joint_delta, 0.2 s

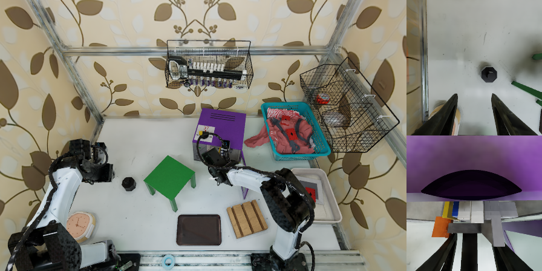R joints 37 104 61 -15 34 39, 392 -126 71, 70 -17 -70, -22 -98 1, 53. L joints 14 75 60 -54 6 11, 294 361 147, 38 0 -92, 2 -100 1, 55. Camera -123 -40 907, 63 1 -78, 0 -100 -1

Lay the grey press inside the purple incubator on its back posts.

R500501499491482500501 L500500500500500500501
